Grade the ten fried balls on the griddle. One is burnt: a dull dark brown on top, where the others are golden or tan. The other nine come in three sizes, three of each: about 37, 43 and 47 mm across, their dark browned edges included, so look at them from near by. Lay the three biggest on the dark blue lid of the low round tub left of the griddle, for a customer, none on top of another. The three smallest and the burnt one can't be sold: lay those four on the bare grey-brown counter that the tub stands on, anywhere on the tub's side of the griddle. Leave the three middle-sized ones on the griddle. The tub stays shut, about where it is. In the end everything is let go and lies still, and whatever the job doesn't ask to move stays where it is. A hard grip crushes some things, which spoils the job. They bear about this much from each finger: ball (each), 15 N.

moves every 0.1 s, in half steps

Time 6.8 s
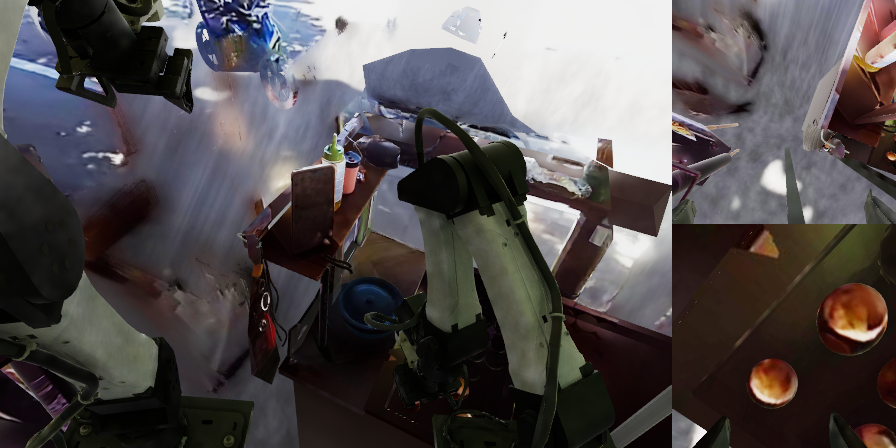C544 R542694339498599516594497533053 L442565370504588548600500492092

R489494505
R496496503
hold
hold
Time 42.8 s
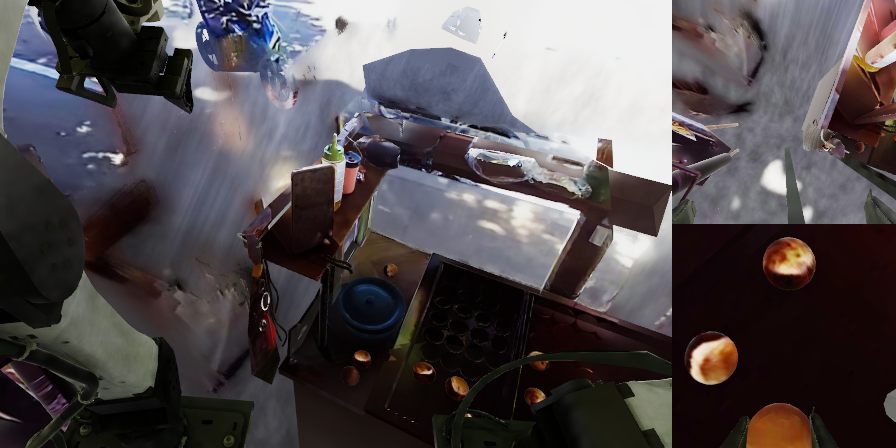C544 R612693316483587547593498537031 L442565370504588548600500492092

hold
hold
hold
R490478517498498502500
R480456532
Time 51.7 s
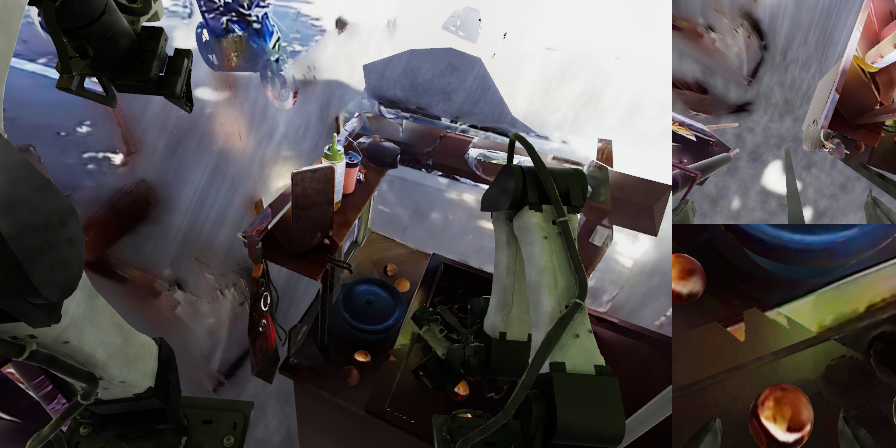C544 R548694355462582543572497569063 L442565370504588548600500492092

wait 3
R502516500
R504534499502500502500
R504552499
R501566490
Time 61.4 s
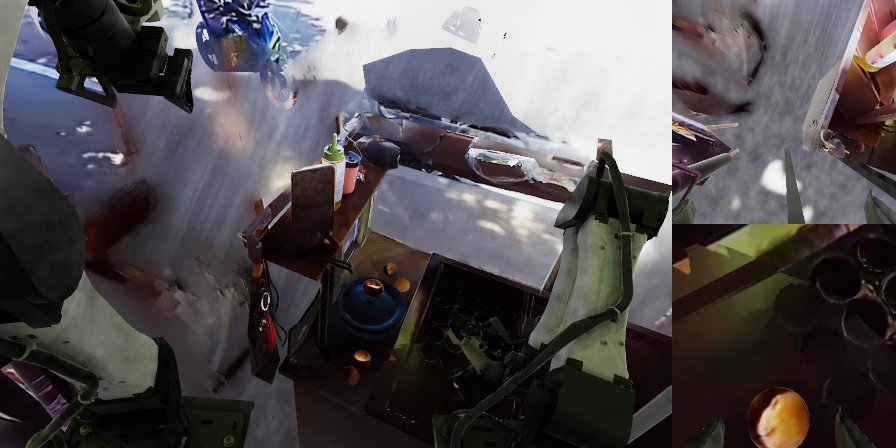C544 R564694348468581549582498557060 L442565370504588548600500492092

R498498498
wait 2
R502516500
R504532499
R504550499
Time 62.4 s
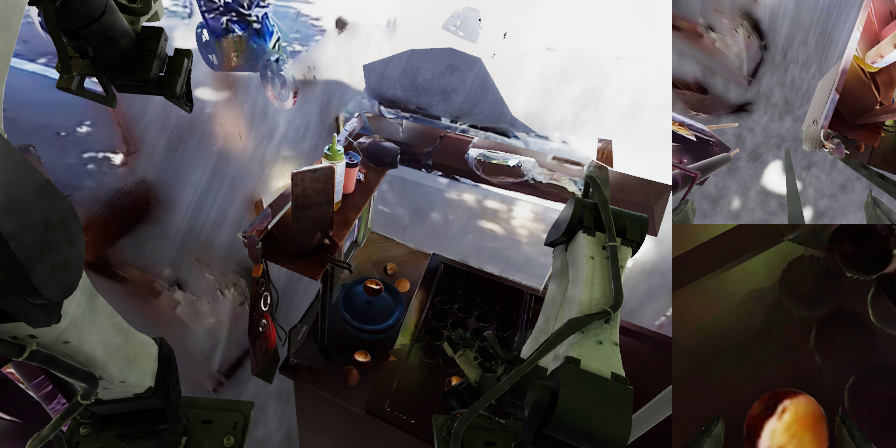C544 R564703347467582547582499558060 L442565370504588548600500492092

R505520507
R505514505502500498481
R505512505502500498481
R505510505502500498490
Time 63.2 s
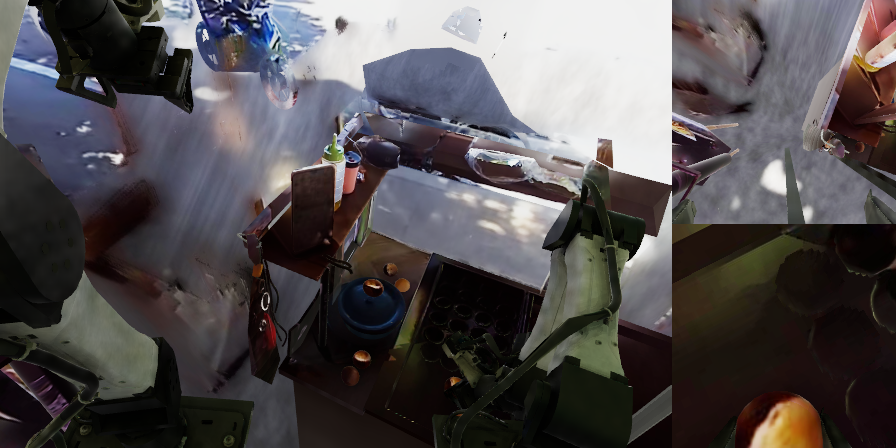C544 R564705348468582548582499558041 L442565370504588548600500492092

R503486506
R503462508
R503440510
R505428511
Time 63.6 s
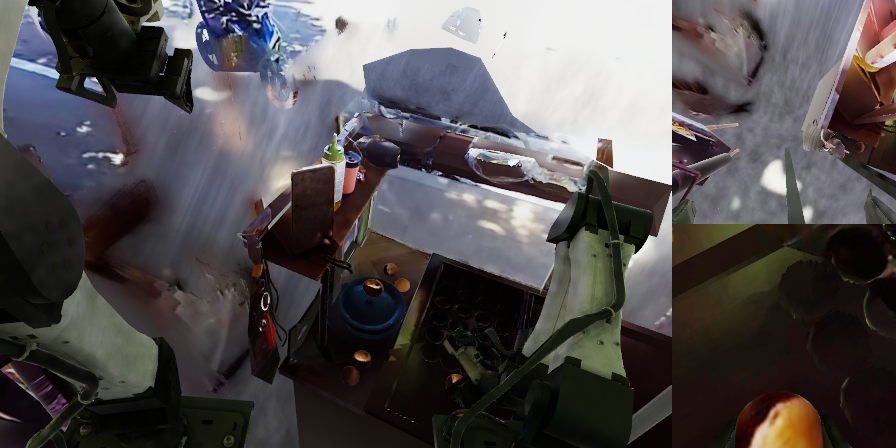C544 R564700348467582547582499558041 L442565370504588548600500492092

R505432509
R502456502
R500474502
R500486502
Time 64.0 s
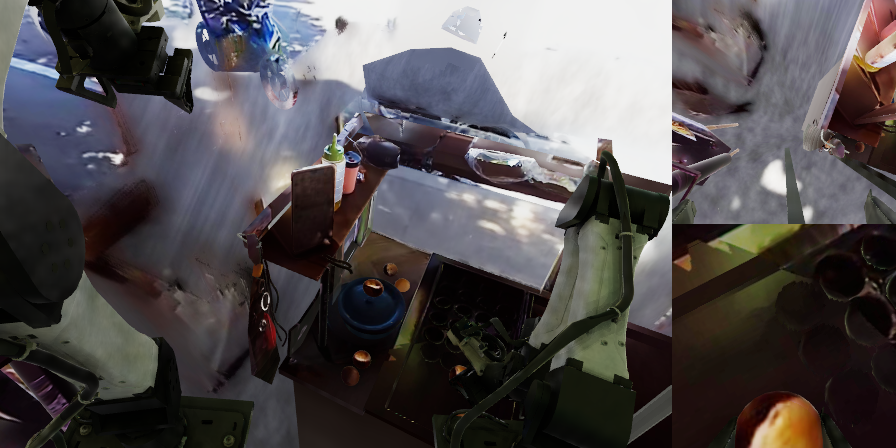C544 R564694348468582548582498558041 L442565370504588548600500492092

R500488502
R502488502
R501488504
R501490504
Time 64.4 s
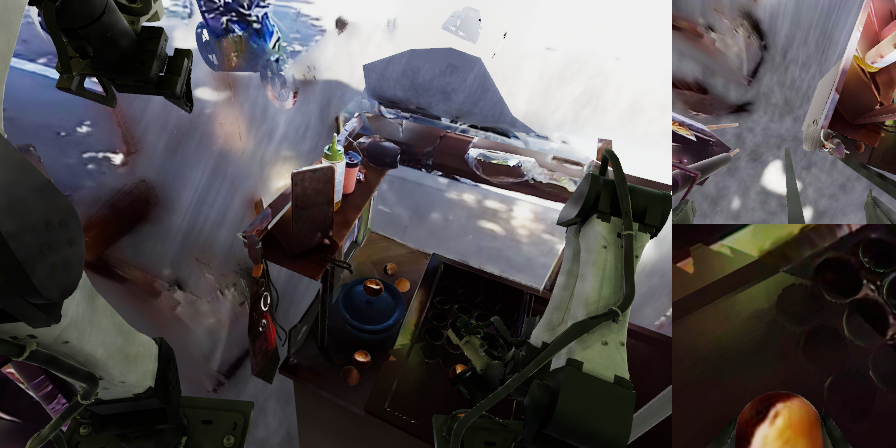C544 R564693349468581548582498558041 L442565370504588548600500492092

R500496502
hold
hold
hold
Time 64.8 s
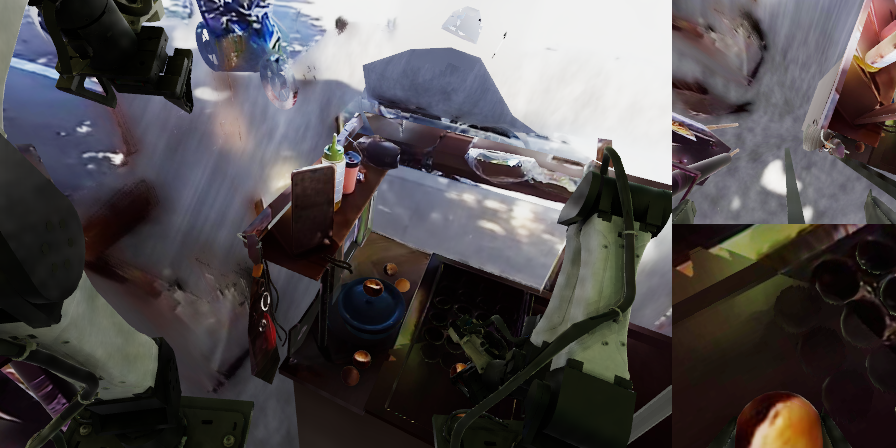C544 R564693349468581549582498557041 L442565370504588548600500492092

hold
R482492514502502500500
R464486528504504501500
R433476552505510505500
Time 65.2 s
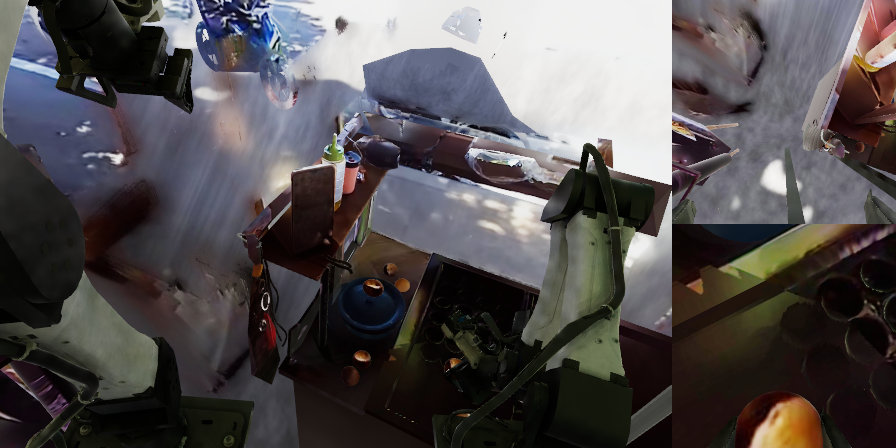C544 R560691352467580550581496559041 L442565370504588548600500492092

R415470568505518507500
R403466582507528509500
R404464591511538511500
R409466601513544512500
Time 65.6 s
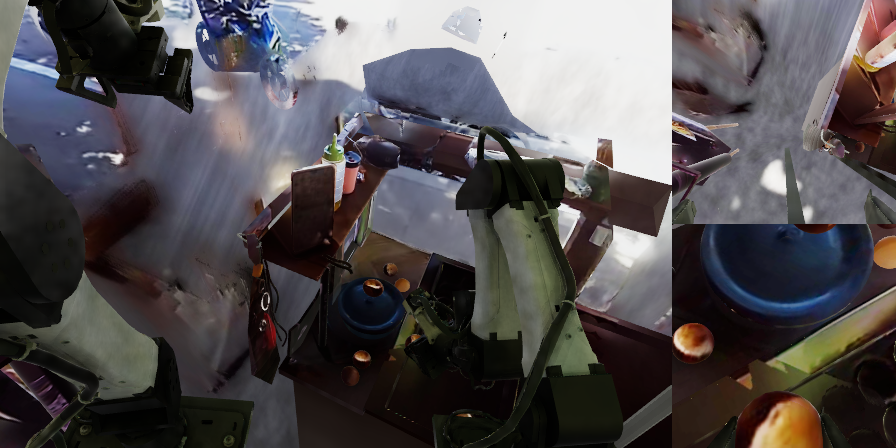C544 R540686362465576554582497557041 L442565370504588548600500492092

R412464608515546512500
R420468607515542510500
R427472602515538508500
R441492587512530503500
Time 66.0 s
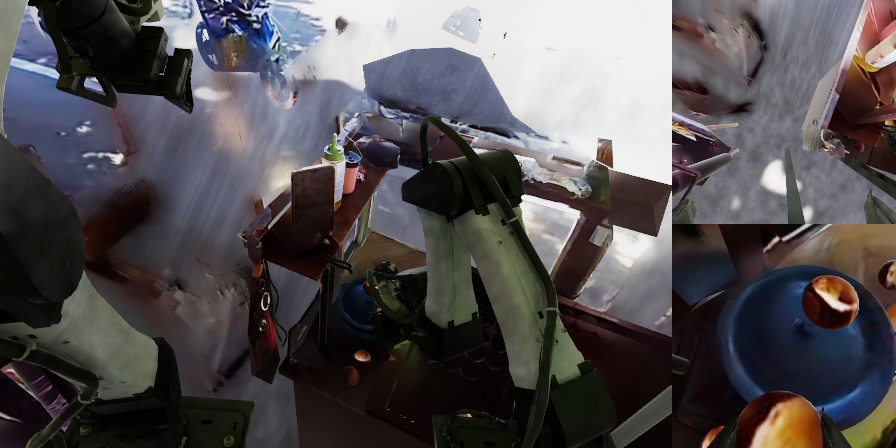C544 R524683375469572562589499546041 L442565370504588548600500492092

R448504578512522503500
R470522559510516501500
R488546535506512499500
R505560507499510496500
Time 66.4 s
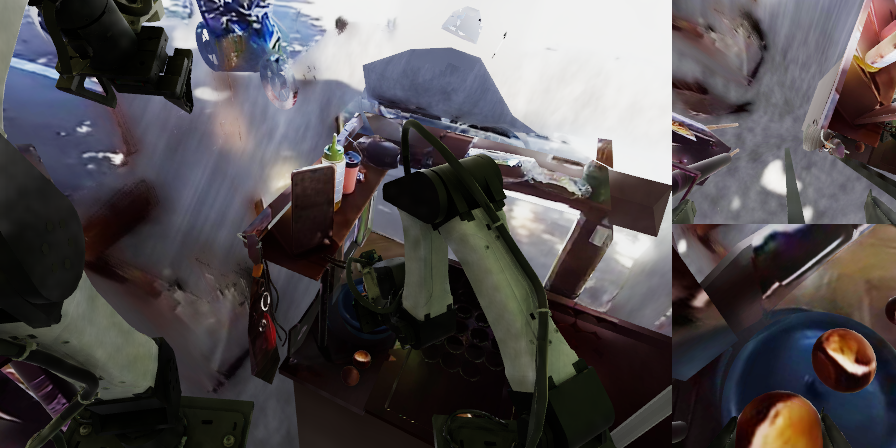C544 R518685383471569566592500540041 L442565370504588548600500492092

R508554501499506496500
R503528508502504496500
R500516512504504497500
R501512508504504497500
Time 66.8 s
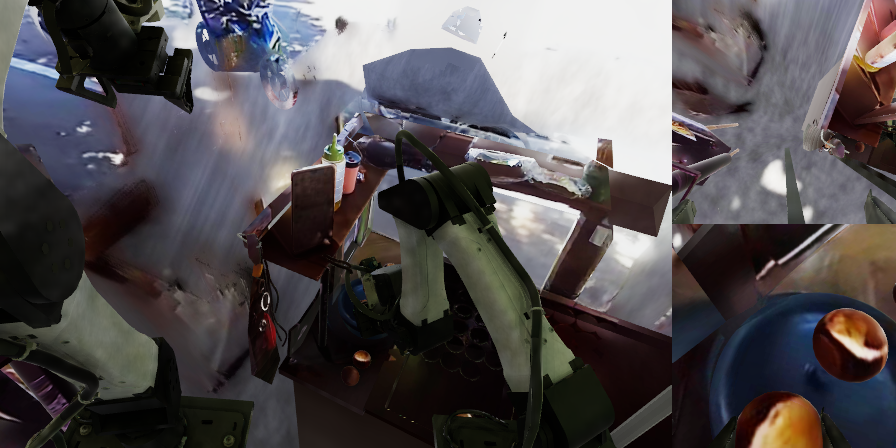C544 R519689382472570566592500539041 L442565370504588548600500492092

R501514508
R501514506
R501514506
R502510502
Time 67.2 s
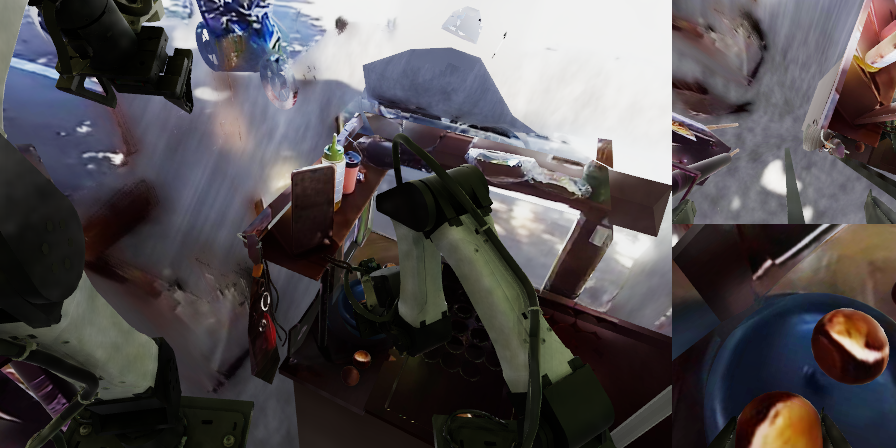C544 R519690383473569567592498538041 L442565370504588548600500492092

R502506502
hold
hold
hold
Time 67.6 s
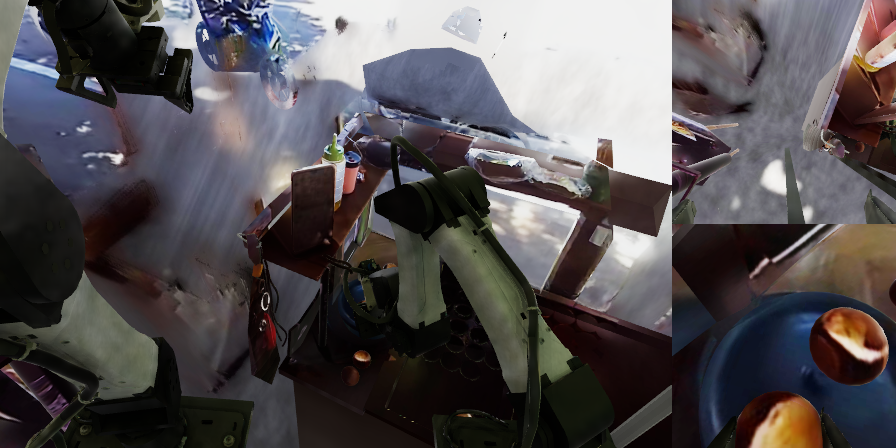C544 R519690383474569568593497538041 L442565370504588548600500492092

hold
hold
R500500500500500502517
R500500500500500502517
R500500500500500500509
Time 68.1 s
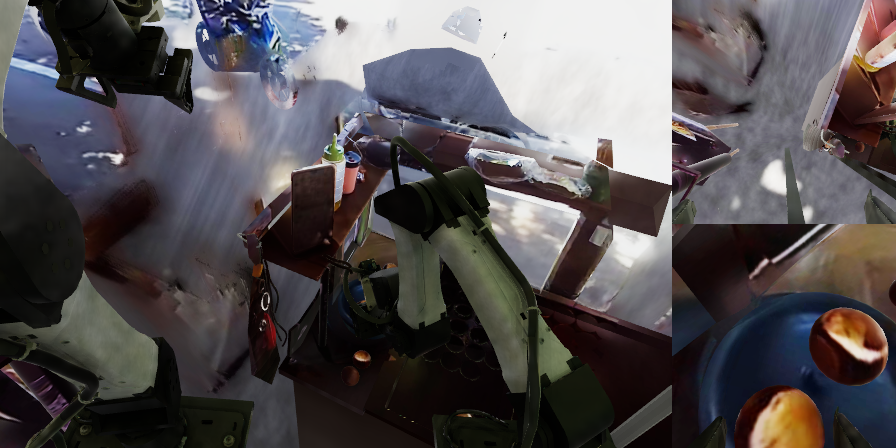C544 R519690383474569568593497538058 L442565370504588548600500492092

hold
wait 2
R498486504
R497474508
R498448504
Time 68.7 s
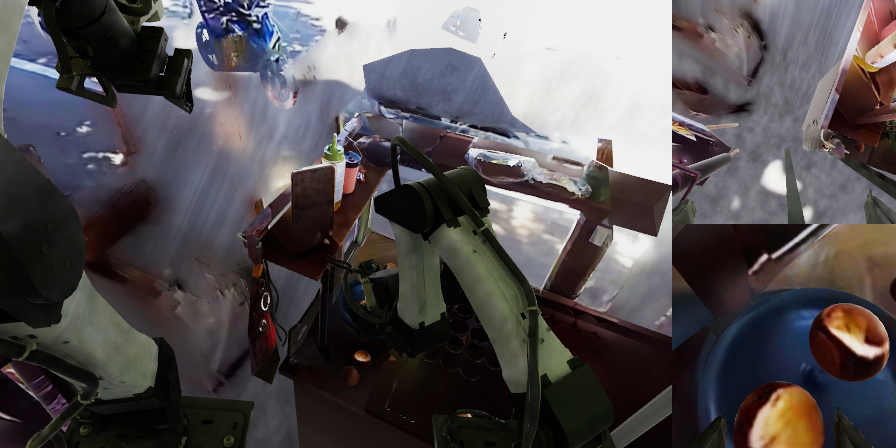C544 R519690383475570567593497538058 L442565370504588548600500492092

R499420504
R520416482500502502500
R542428459494506501500
R573464419478512497500
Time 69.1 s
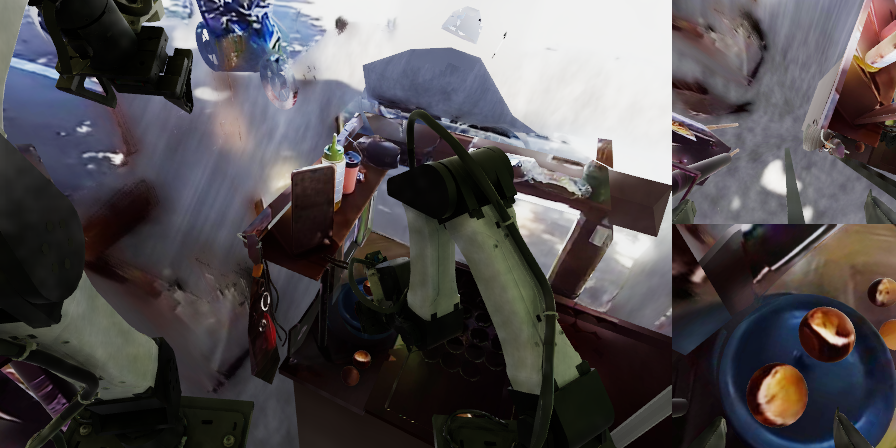C544 R523681377477573564593497537058 L442565370504588548600500492092

R595486399468518496500
R605498388460524495500
R603504386458526497500
R597506387458526497500
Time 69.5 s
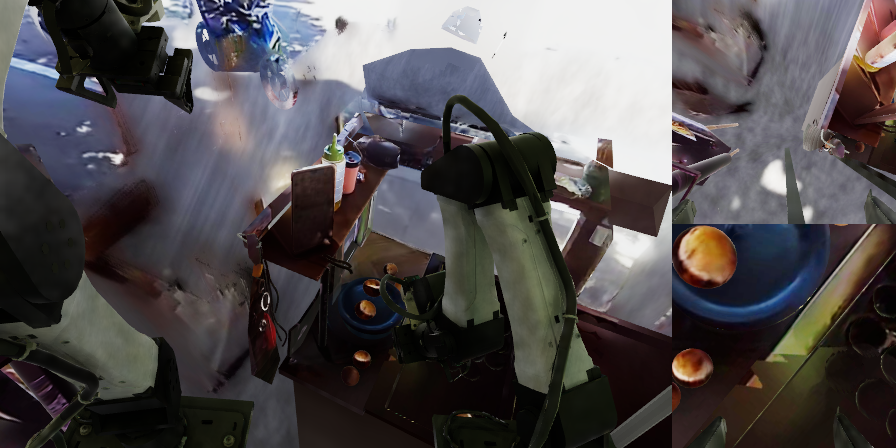C544 R542683357491588547597498524058 L442565370504588548600500492092

R597508387458526497500
R593512391460522497500
R588516392464520499500
R570528408472512500500
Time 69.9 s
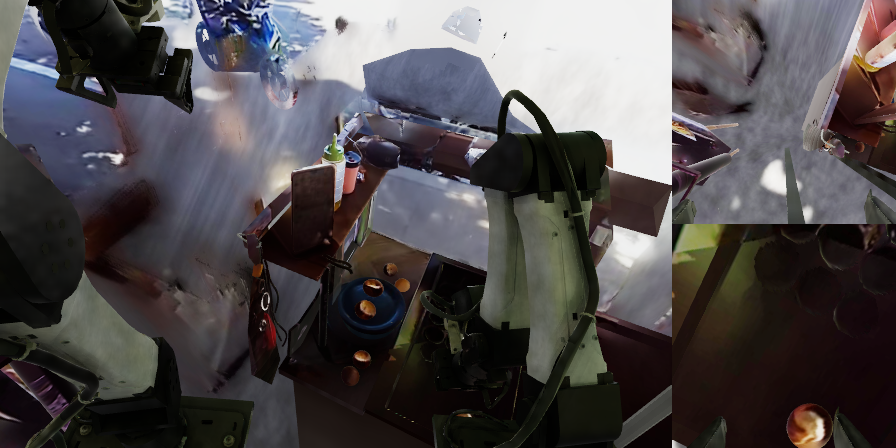C544 R560686341501596528600497505058 L442565370504588548600500492092

R556542410474504501500
R531542433482496502500
R514538453488492502500
R499522478494490503500
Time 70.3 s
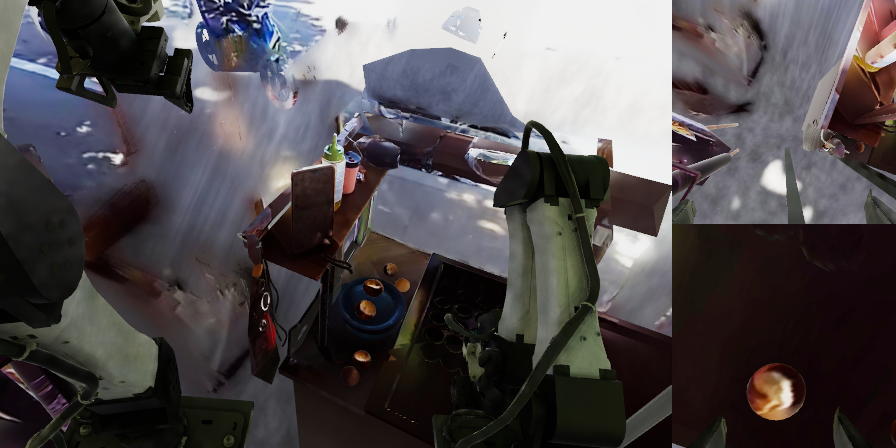C544 R566693331503598518600496503058 L442565370504588548600500492092

R495508491498492504500
R494498499501494504500
R494498499501496504500
R495498495499496506500
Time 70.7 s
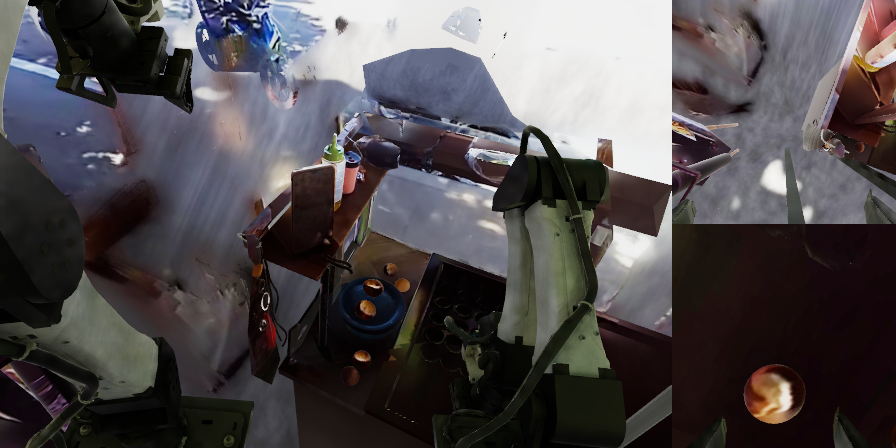C544 R566694331503598518600496504058 L442565370504588548600500492092

R493498493497498506500
R495498495
R495498495
hold
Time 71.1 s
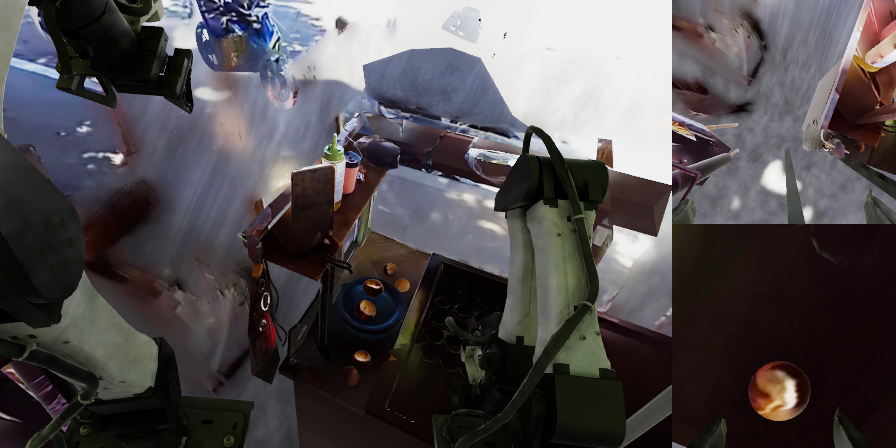C544 R566694330501598517600498505058 L442565370504588548600500492092

hold
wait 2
R502514500
R500530498
R501548494
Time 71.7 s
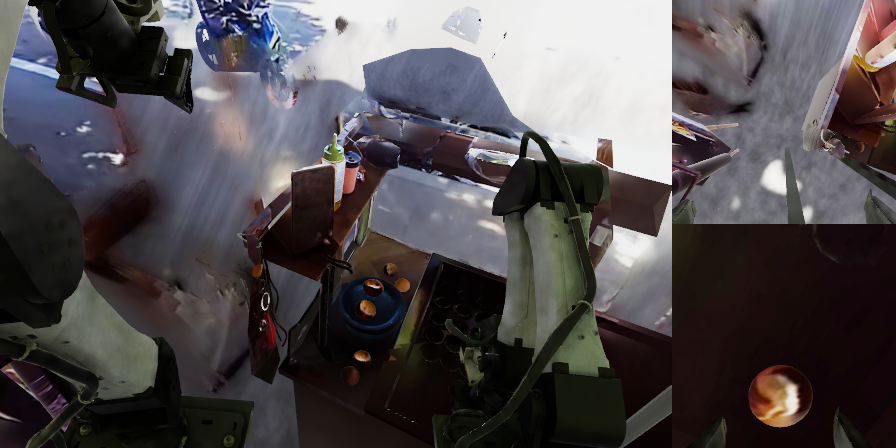C544 R566696330501598518600498505058 L442565370504588548600500492092

R499556492
R501548496
R500540498
R500528500
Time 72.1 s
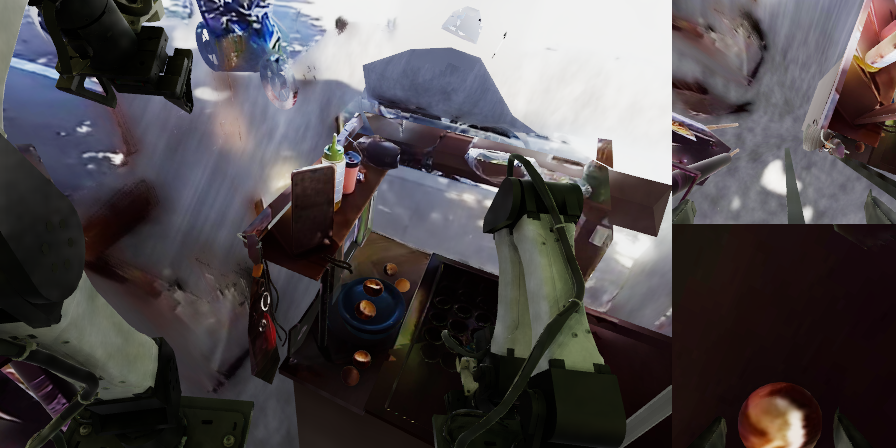C544 R565703329500599517600499505058 L442565370504588548600500492092

R500520500
R500512500502500500482
R500510500502500500482
R500508498500500500491
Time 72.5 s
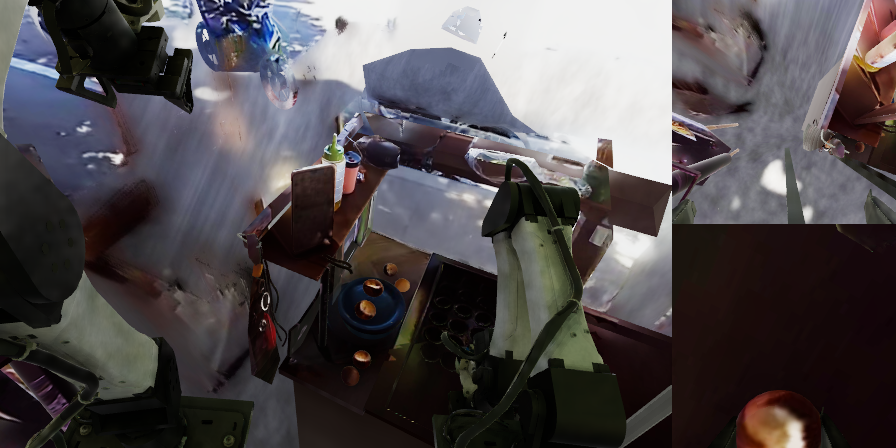C544 R565704330500598517600499505041 L442565370504588548600500492092

R501508496
R500508498
R500506498
R502496502
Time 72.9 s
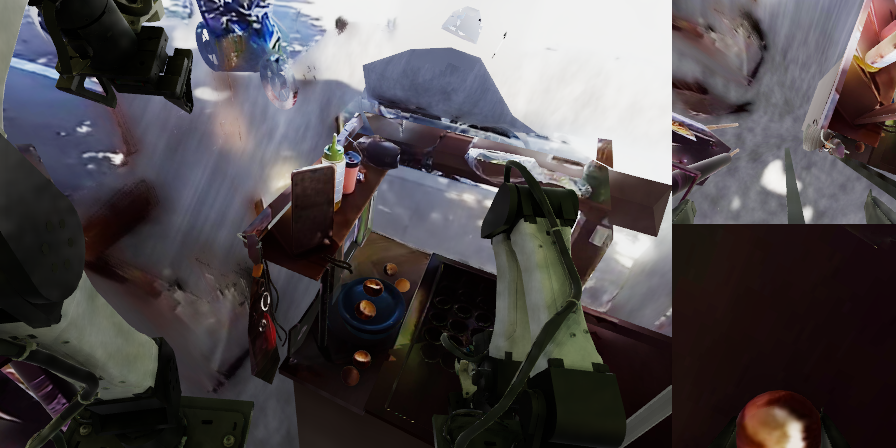C544 R565705329500599517600499505041 L442565370504588548600500492092

R501484504
R501462506
R501438510
R501430508
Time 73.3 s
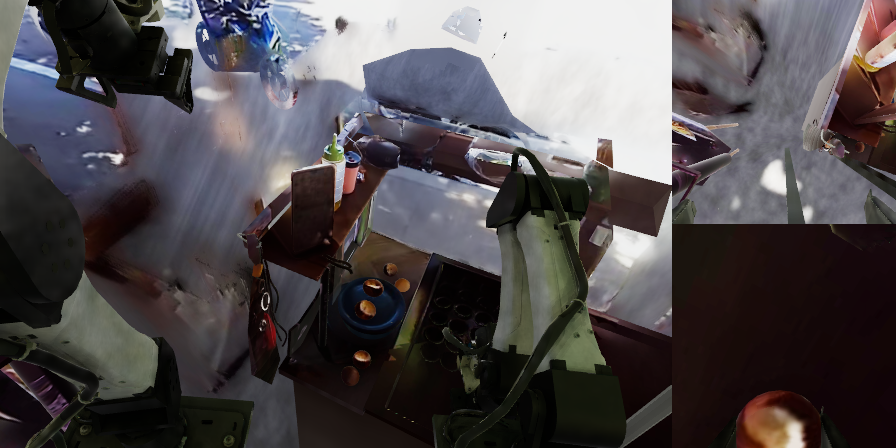C544 R565700330500599516600499505041 L442565370504588548600500492092

R501434506
R500456500
R500474498
R501488496
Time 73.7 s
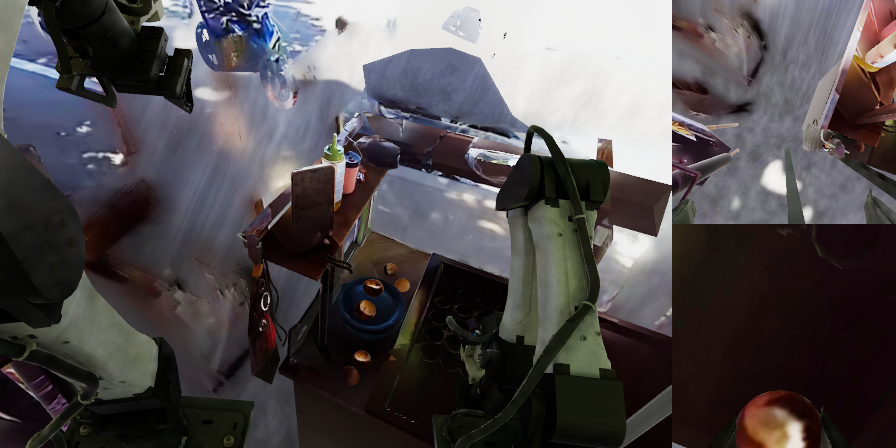C544 R566694331500598518600499505041 L442565370504588548600500492092

R501488496
R501490496
R501490496
R500492500
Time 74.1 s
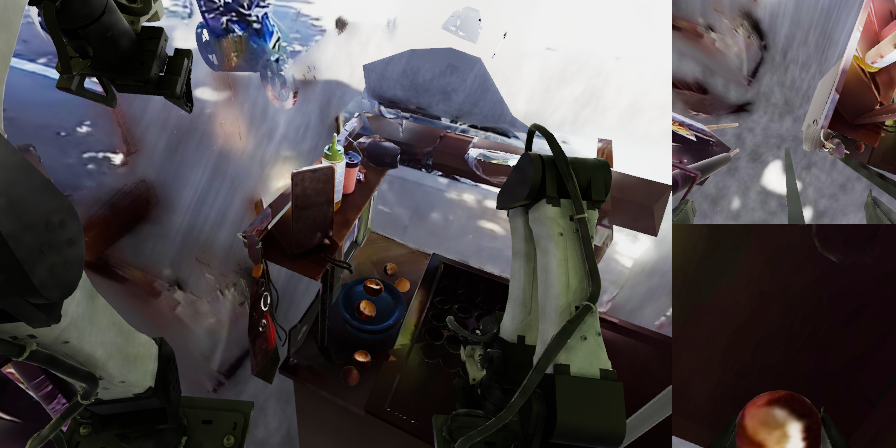C544 R566693330500599517600499505041 L442565370504588548600500492092

R500494500
hold
hold
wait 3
R487492523502492500500
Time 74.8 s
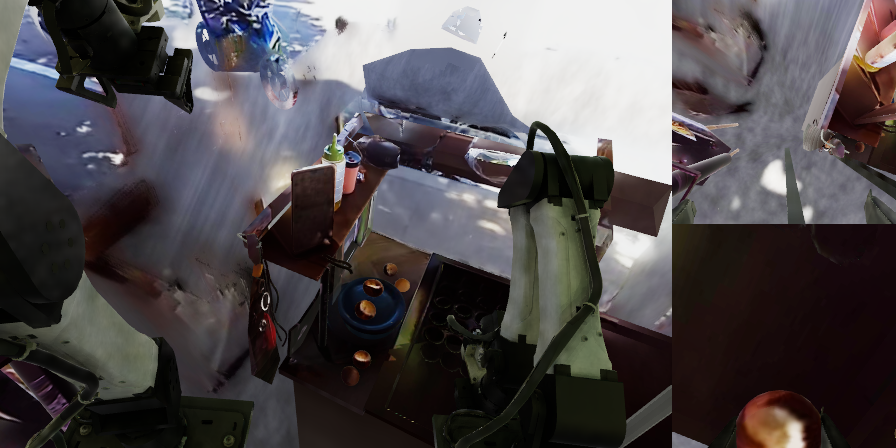C544 R565693330500599517600499506041 L442565370504588548600500492092

R474484547502484500500
R456476589510466501500
R446472626518452504500
R439472629519440506500
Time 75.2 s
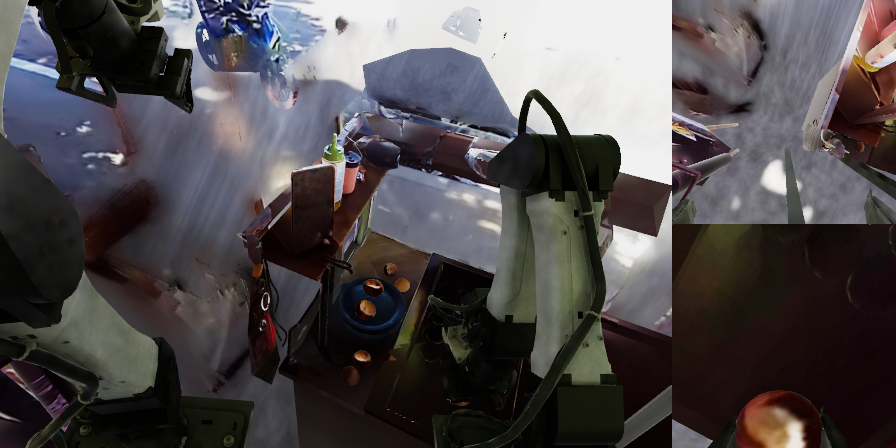C544 R559689340497599516597500523041 L442565370504588548600500492092

R435472627519432510500
R435474617517426510500
R433474612519422510500
R429470616519420510500
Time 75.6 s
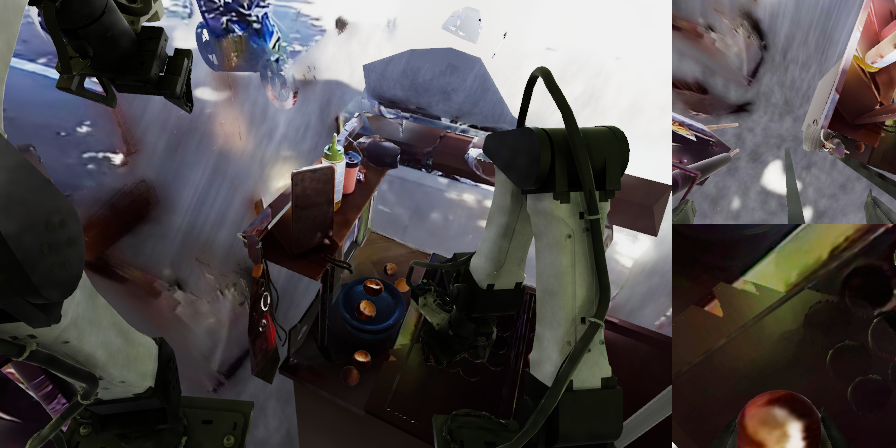C544 R551685356487598517584502555041 L442565370504588548600500492092

R427468618519420512500
R423468629521422513500
R421470633521424513500
R425490617517440510500
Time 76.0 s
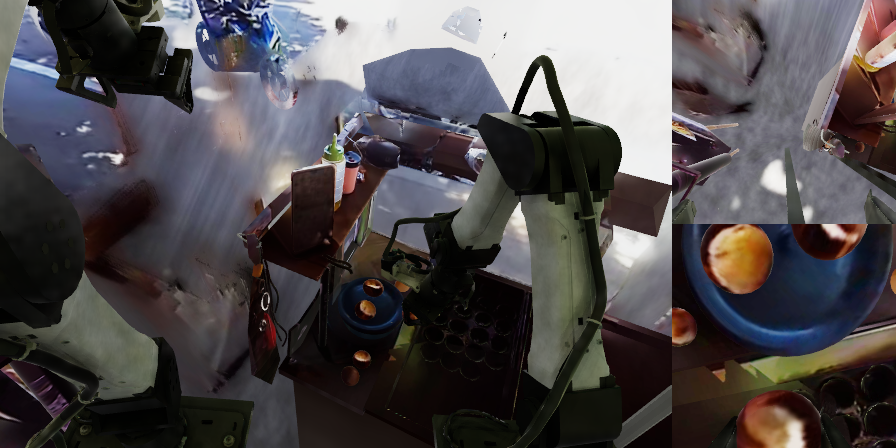C544 R542680373478596517562501578041 L442565370504588548600500492092

R434516594511456509500
R454552547501474506500
R471568523499486504500
R481566504498492504500
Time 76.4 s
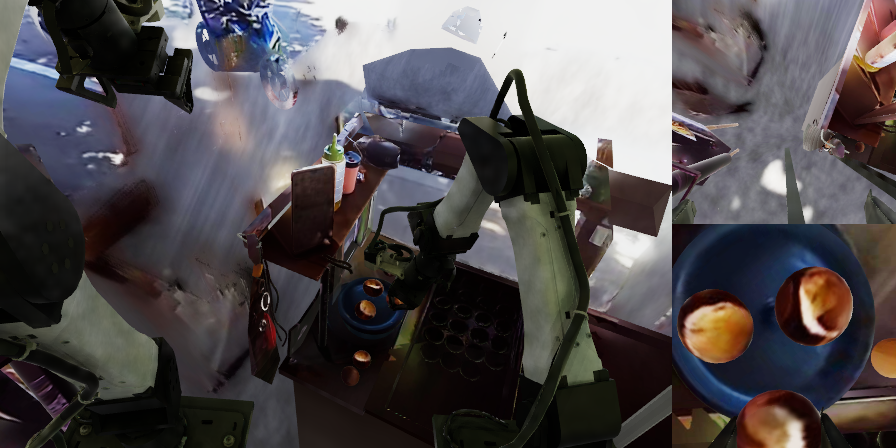C544 R535684385473595517549498587041 L442565370504588548600500492092

R485554506499494504500
R485532510501494504500
R484520512501494504500
R485514510501494504500
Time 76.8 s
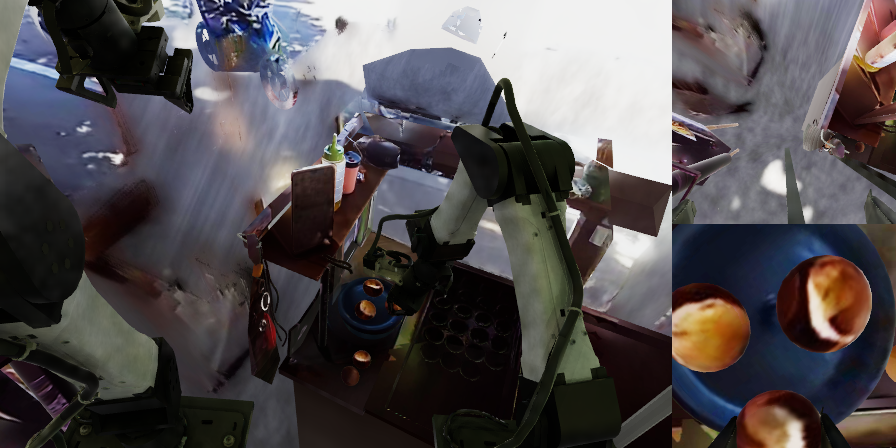C544 R535688385473595516548498588041 L442565370504588548600500492092

R485516508501496504500
R485516504499496504500
R485516504499496504500
R490514503
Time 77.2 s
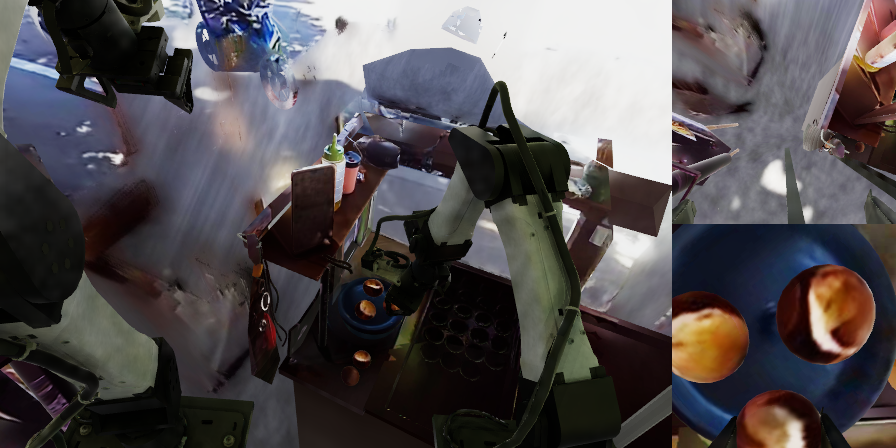C544 R534690386472595516547499588041 L442565370504588548600500492092

R494508503
R496502503
hold
hold
